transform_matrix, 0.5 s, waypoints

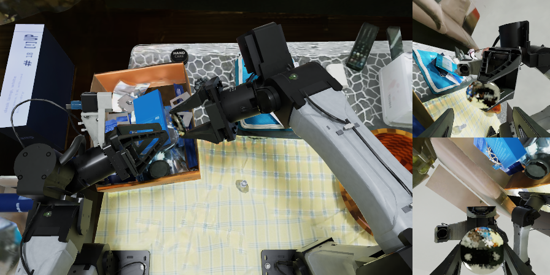R 255 42 254, -14 91 -40, -69 -38 -61, 47. L 236 83 252, 48 -87 0, -54 -30 78, 69. Camera 52 -2 719, 35 0 -94, -1 -100 0
right matrix: 0.705 -0.694 -0.144 0.255 -0.187 -0.378 0.907 0.042 -0.684 -0.613 -0.396 0.254; gripper: 0.047
left matrix: 0.686 -0.543 0.485 0.236 0.381 -0.301 -0.875 0.083 0.620 0.784 0.000 0.252; gripper: 0.069

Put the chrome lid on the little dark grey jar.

right matrix: 0.704 -0.696 -0.145 0.255 -0.187 -0.379 0.906 0.042 -0.685 -0.611 -0.397 0.253; gripper: 0.040
left matrix: 0.700 -0.532 0.476 0.247 0.379 -0.288 -0.879 0.070 0.605 0.796 0.000 0.251; gripper: 0.068
